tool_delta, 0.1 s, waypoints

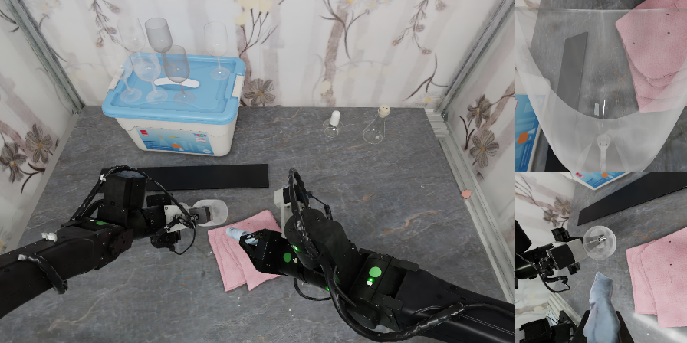R -18 544 230, -70 53 48, 67 73 16, 21. L -157 636 338, 52 68 51, 11 54 -83, 6. Camera 712, -1 81 58, 100 1 0

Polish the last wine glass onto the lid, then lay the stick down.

R503494508502504503479 L500511492496501508494
